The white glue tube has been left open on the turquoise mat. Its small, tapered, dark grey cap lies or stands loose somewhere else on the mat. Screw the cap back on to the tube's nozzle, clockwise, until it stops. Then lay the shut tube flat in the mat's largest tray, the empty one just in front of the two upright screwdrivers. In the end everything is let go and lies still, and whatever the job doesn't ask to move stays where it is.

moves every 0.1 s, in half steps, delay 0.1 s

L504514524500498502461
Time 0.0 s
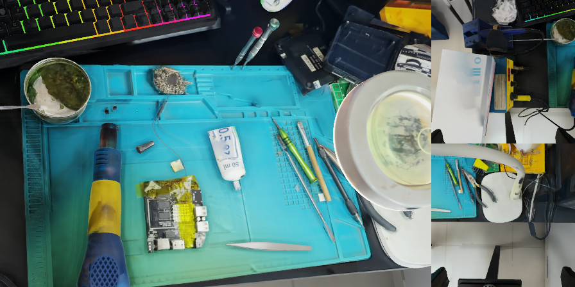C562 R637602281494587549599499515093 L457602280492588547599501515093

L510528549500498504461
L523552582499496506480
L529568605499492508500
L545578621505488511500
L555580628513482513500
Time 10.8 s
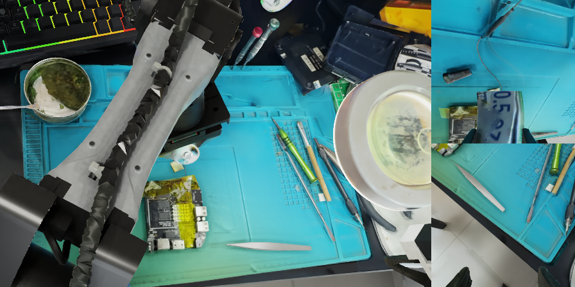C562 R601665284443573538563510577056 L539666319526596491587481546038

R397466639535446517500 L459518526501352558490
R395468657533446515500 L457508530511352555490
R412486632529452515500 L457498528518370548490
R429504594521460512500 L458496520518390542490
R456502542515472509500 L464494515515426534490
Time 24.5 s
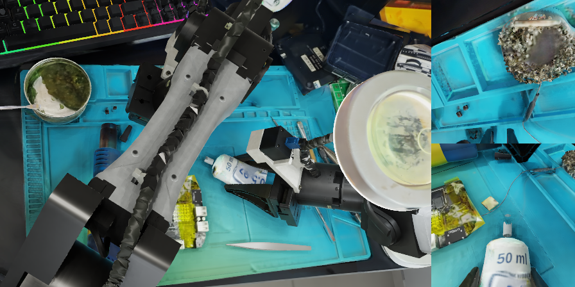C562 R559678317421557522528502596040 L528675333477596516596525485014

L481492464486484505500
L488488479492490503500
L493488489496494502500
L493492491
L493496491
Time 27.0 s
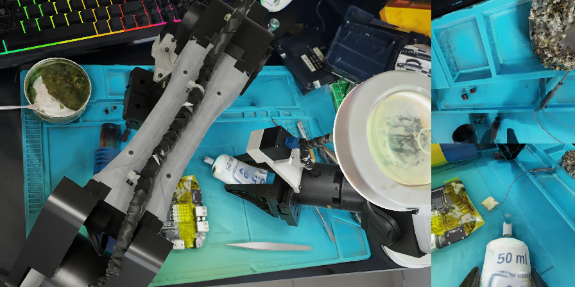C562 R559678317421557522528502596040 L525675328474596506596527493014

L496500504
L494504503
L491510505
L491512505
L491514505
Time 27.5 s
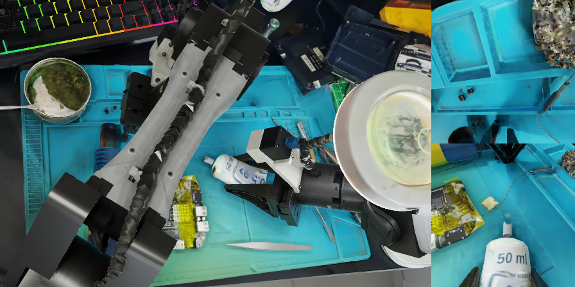C562 R559678317421557522528502596040 L525676328474596507596526493014

L491512505
L491512505
L491512505
L491512505
L492512503
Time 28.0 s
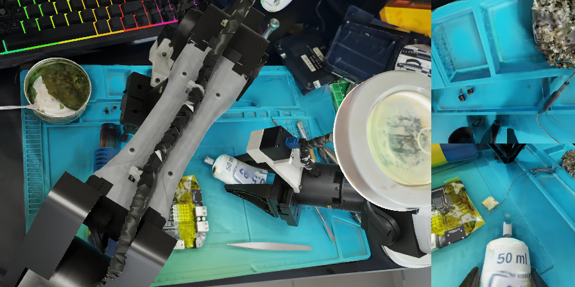C562 R559678317421557522528502596040 L525676328474596507596526493014

L492512503
L492512503
L492512503
L492512503
L492512503
L492512503
L492512503
L498500502
L502488502
L502486502
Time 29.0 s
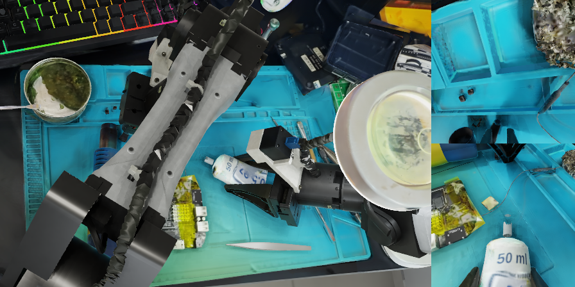C562 R559678317421557522528502596040 L525675328475596508596526493014

L502490496
L495504488496504498500
L493508489499508490500
L493504493501508488500
L503482508508508483500
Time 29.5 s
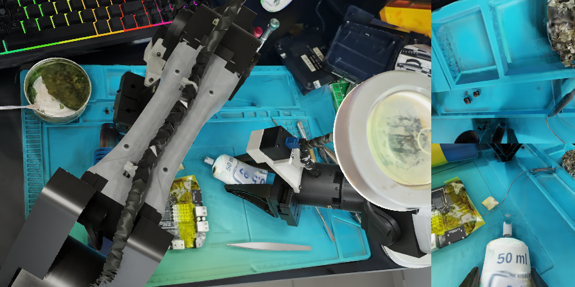C562 R559678317421557522528502596040 L523676327476597507597525492014

L509484511507506487500
L511484509507504493500
L511478509507504495500
L511478507506502497500
L511478507506502497500
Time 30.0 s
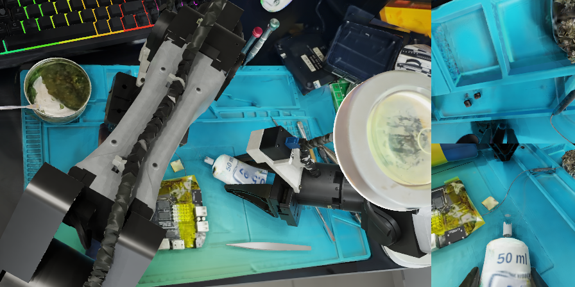C562 R559678317421557522528502596040 L523677328481598508598520490014

L510478505504502496500
L508480505
L508482503
L506488503
L504492498
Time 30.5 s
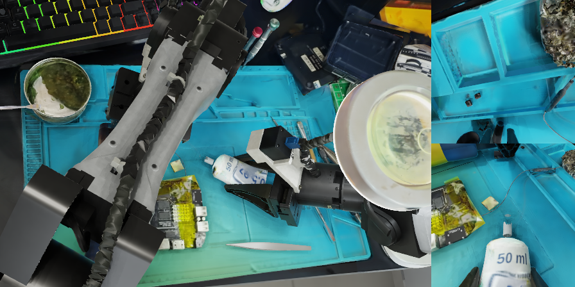C562 R559678317421557522528502596040 L524675329483598510598518490014

L500498496
L498500496
hold
hold
hold
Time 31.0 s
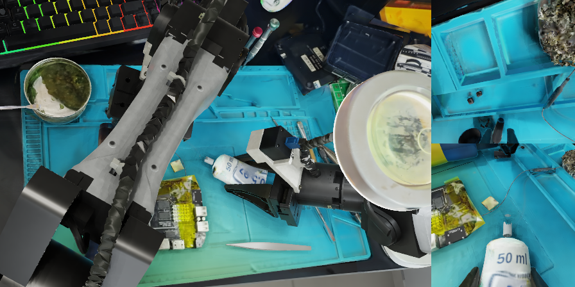C562 R559678317421557522528502596040 L524674329483598510598518490014

hold
L500502500
L498504500
L498504500
L498506500
L500508500
L500510500
L500514500
L498518500
L498522498
L498522498
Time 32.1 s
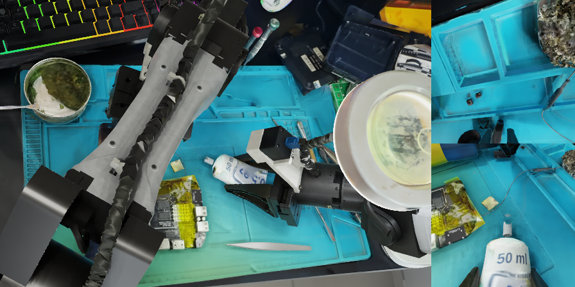C562 R559678317421557522528502596040 L524675329483598510598518490014

L500518498
L500516500
L498514498
L498512498
L498512498
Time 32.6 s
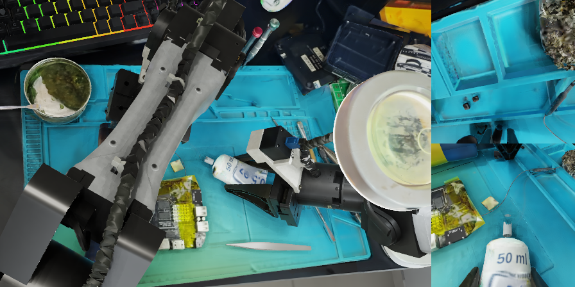C562 R559678317421557522528502596040 L524676329483598510598518490014

L498512498
L498512498
L500512498
L500512498
L498510498
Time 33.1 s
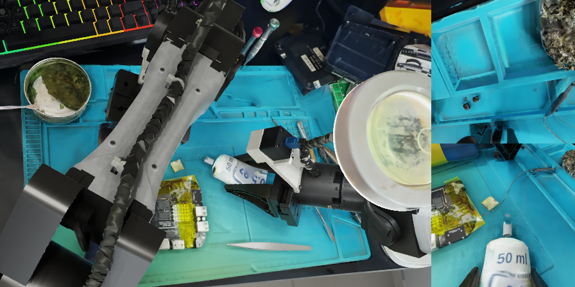C562 R559678317421557522528502596040 L523676329483598511598518490014

L498510498
L500508498
L500506498
L500506498
L500506498
L500506498
L500506498
L500506498
L500506498
L500506498
L500506498
L500506498
L500506498
L498506498
L498506498
L500506498
L500504498
L500504498
L498504500
L500504500500500500493
L500504498500500500493
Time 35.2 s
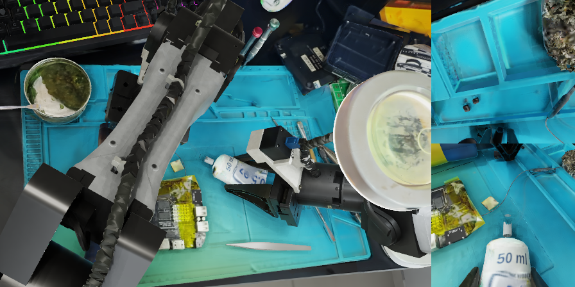C562 R559678317421557522528502596040 L523677329482598511598519490013

L502504498500500500495
L500504498
L498504498
L498504498
L498504498
L498504498
L498504498
L498504498
L500504498
L500504498
L500504498
L502498498
L504492498
L508484499
L510478501
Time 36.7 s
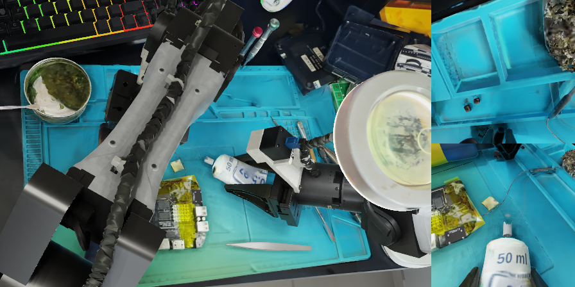C562 R559678317421557522528502596040 L523677329482598511598519490011

L509456493499490486490
L509436485499480470490
L500424476501454466490
L497414470503434464490
L484414480510416477490
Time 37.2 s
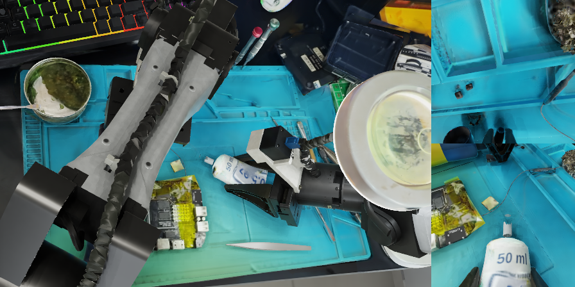C562 R559678317421557522528502596040 L524676325490599504600510499011

L477418488513406487490
L471428491515396493490
L465436489514388499490
L455440484514382501490
L449440485514380503490
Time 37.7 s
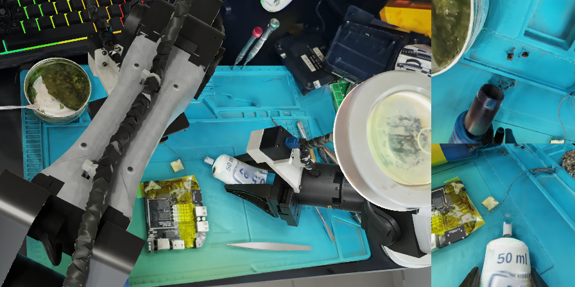C562 R559678317421557522528502596040 L521671320494600501585504553011

L442446481512386505490
L436454480509390507490
L430466474507390509490
L427476469505390511490
L429498465503402510490
